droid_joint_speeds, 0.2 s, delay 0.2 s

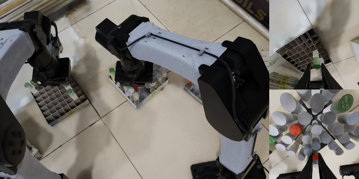R joints 37 111 87 -67 1 49, 288 -16 88, -1 -2 -100, -21 -98 2, 15. L joints -3 106 80 -64 1 1, 336 212 89, 0 -1 -100, -6 -100 1, 27. Camera 6 0 705, 40 -1 -92, -15 -99 -5

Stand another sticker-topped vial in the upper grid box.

[0.00, -0.03, 0.31, -0.32, 0.00, 0.00, 0.91, 0.00, -0.03, 0.15, -0.20, 0.00, 0.00, 0.69]
